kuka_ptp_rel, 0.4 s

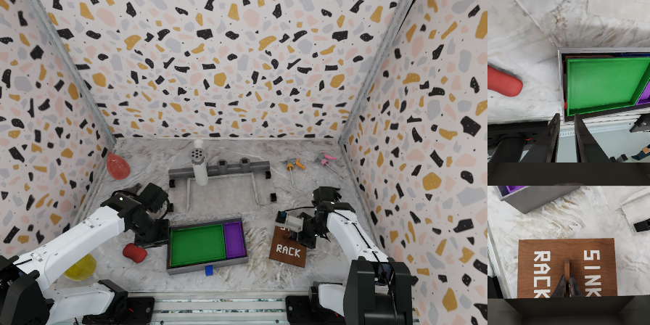R joints -3 72 41 -53 -26 -75, 206 -242 77, 12 43 -90, 96 -28 -1, 6. L joints -27 72 50 -62 8 -36, 177 186 108, 3 -17 -98, 13 -98 18, 20. Camera -128 -58 873, 64 -2 -77, -1 -100 1

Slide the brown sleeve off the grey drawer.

R: PTP_REL {A1 -15.12, A2 -4.83, A3 -3.47, A4 -0.72, A5 0.32, A6 1.66}
R: GRIP(0.0)
L: PTP_REL {A1 3.96, A2 -1.21, A3 1.52, A4 -3.59, A5 2.46, A6 19.28}
L: GRIP(20.0)
